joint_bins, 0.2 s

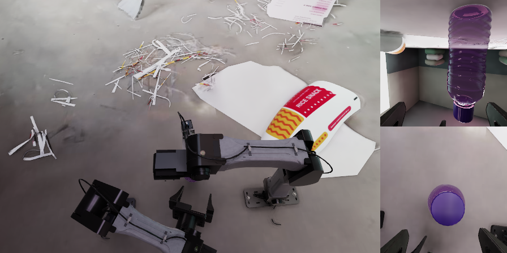R joints 88 95 102 -93 27 79, 85 -17 245, 46 6 -89, 14 -99 1, 83. L joints -118 110 72 -73 -70 66, 4 -23 137, 89 -33 -31, 34 94 -2, 92. Camera -165 -10 898, 49 -1 -87, -7 -100 -2

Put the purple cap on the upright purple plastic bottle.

132 127 129 127 132 126 229 127 128 128 128 130 128 255
